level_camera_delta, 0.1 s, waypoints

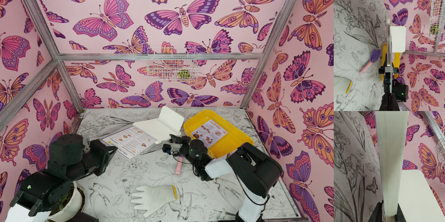R 33 695 507, -61 11 78, 33 -86 39, 12. L -176 529 331, 46 50 74, 33 -86 38, 0. Camera 852, 1 71 70, 100 -2 0

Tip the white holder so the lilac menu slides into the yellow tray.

R501500500500500500488 L480483484497499502499
